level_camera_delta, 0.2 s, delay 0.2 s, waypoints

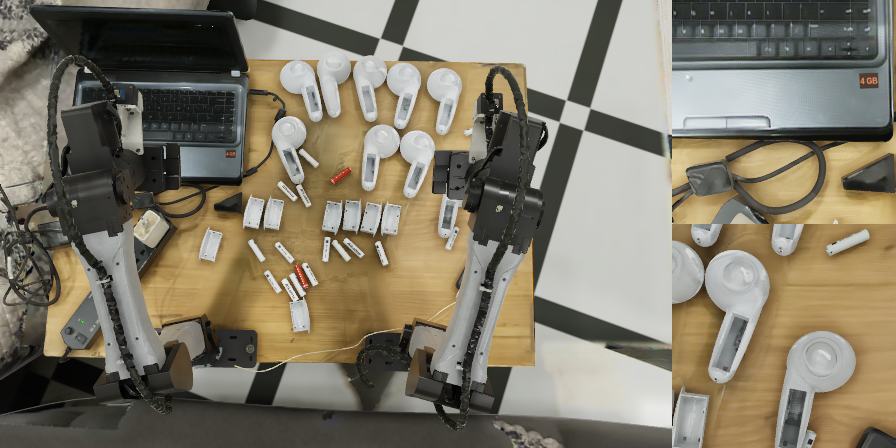R 204 961 287, 1 88 48, 100 1 -2, 93. L -292 957 299, -1 88 48, 100 2 -3, 93. Camera 1263, 0 98 20, 100 0 0

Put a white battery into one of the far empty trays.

R480530490502484498441
